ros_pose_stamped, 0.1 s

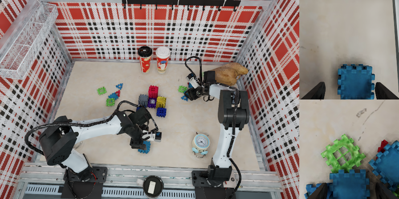R 496 -230 16, 46 42 -78, 61 -79 -6, 64. L 148 24 63, -6 -40 -92, -99 11 2, 65. Camera -169 -8 942, 54 2 -84, 4 -100 0
right_pose: {position: {x: 0.4960, y: -0.2304, z: 0.0164}, orientation: {x: -0.896, y: -0.295, z: -0.303, w: 0.136}}
right_gripper: {position: 0.0643}
left_pose: {position: {x: 0.1477, y: 0.0239, z: 0.0628}, orientation: {x: 0.656, y: -0.726, z: 0.129, w: 0.160}}
left_gripper: {position: 0.0649}

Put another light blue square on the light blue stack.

right_pose: {position: {x: 0.4963, y: -0.2301, z: 0.0164}, orientation: {x: -0.895, y: -0.295, z: -0.304, w: 0.136}}
right_gripper: {position: 0.0366}
left_pose: {position: {x: 0.2013, y: 0.0510, z: 0.0970}, orientation: {x: 0.665, y: -0.715, z: 0.142, w: 0.161}}
left_gripper: {position: 0.0654}
